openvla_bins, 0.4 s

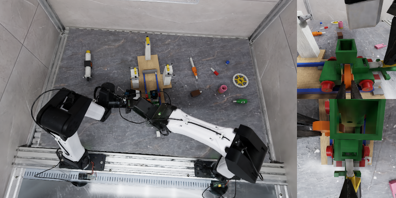R 36 81 779, -1 4 100, 99 -14 2, 0. L -23 11 812, 97 -1 25, 10 93 -34, 8. Camera 829, 1 -34 -94

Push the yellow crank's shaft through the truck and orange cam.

128 127 128 128 128 129 6 135 127 128 128 128 128 0
